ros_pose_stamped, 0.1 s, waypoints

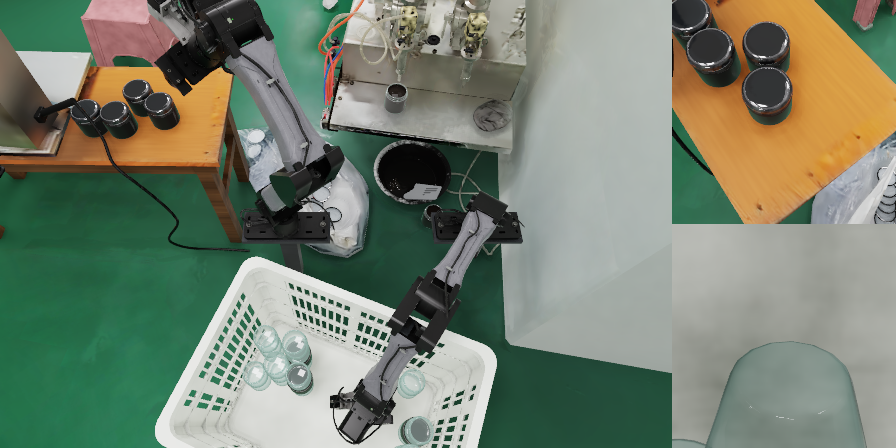R -372 -2 57, 2 -16 -99, 100 3 2, 60. L 140 376 705, 42 55 -72, 79 -61 0, 92. Camera -492 109 1302, 46 0 -89, 0 -100 0
right_pose: {position: {x: -0.3722, y: -0.0020, z: 0.0570}, orientation: {x: 0.696, y: 0.713, z: -0.051, w: 0.065}}
right_gripper: {position: 0.0599}
left_pose: {position: {x: 0.1395, y: 0.3760, z: 0.7048}, orientation: {x: -0.834, y: -0.407, z: -0.334, w: 0.166}}
left_gripper: {position: 0.0920}

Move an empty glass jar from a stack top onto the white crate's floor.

right_pose: {position: {x: -0.3759, y: 0.0004, z: 0.0611}, orientation: {x: 0.700, y: 0.709, z: -0.067, w: 0.059}}
right_gripper: {position: 0.0547}
left_pose: {position: {x: 0.1394, y: 0.3758, z: 0.7052}, orientation: {x: -0.837, y: -0.403, z: -0.333, w: 0.163}}
